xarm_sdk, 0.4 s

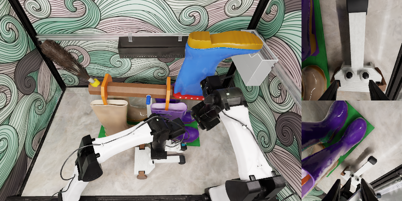R 265 -240 278, 27 15 -95, -78 -54 -31, 33. L 193 -82 140, 7 -2 -100, -100 2 -7, 51. Camera -127 -56 888, 64 1 -77, 0 -100 -1
right.set_servo_cartesian([265.2, -240.3, 278.4, -161.8, -1.7, -55.6])
right.set_gripper_position(302)
left.set_servo_cartesian([192.7, -81.6, 140.1, -175.8, -0.9, -91.0])
left.set_gripper_position(459)

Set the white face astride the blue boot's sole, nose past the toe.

right.set_servo_cartesian([265.2, -240.3, 278.4, -161.9, -1.7, -55.7])
right.set_gripper_position(304)
left.set_servo_cartesian([183.9, -83.6, 128.0, -179.8, -0.3, -92.7])
left.set_gripper_position(450)
